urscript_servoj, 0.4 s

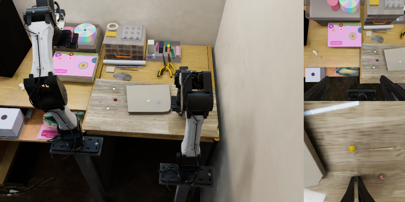R joints 5 104 58 -45 0 5, 283 -151 13, 0 0 -100, 20 -98 0, 8. L joints 14 78 98 -84 6 12, 258 343 315, 44 11 -89, 22 -98 -1, 95. Camera -445 -221 1056, 58 17 -80, 28 -96 0
servoj([0.0791, 1.8096, 1.0113, -0.7785, -0.0003, 0.0819]) # right
rq_move(232) # right
servoj([0.2372, 1.3540, 1.7095, -1.4697, 0.0983, 0.2100]) # left
rq_move(0) # left

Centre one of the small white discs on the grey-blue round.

servoj([0.0844, 1.7805, 1.0763, -0.8832, 0.0037, 0.0873]) # right
rq_move(251) # right
